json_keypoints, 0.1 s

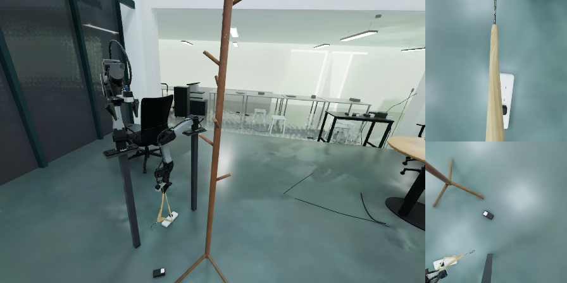R 281 -358 1178, 46 -1 -89, 0 -100 1, 93. L 26 -45 426, 9 -27 -96, -92 -38 3, 12. Camera 1148 -680 1417, -63 67 -38, 71 70 5
{"right": {"points": [225.5, -356.7, 1284.7, 280.7, -301.2, 1177.6, 280.4, -414.4, 1178.6]}, "left": {"points": [15.4, -12.0, 540.6, 11.0, -51.1, 426.1, 40.6, -38.8, 425.3]}}

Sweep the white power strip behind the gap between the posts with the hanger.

{"right": {"points": [225.4, -356.6, 1284.8, 280.6, -301.1, 1177.7, 280.3, -414.3, 1178.6]}, "left": {"points": [-11.3, -4.8, 538.0, -7.9, -43.1, 423.8, 10.5, -35.1, 423.5]}}
